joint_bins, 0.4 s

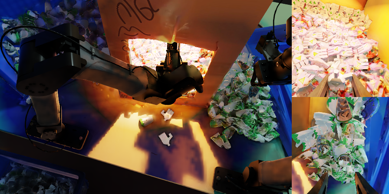R joints 4 89 72 -66 -4 -18, 295 -279 143, 12 7 -99, 37 -93 -3, 45. L joints -64 107 59 4 -54 -51, 313 -16 123, 91 -2 -41, 7 -97 21, 36. Camera -113 -30 717, 41 12 -90, 27 -96 0

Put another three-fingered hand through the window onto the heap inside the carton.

128 128 128 128 128 128 125 128 127 127 129 129 130 142
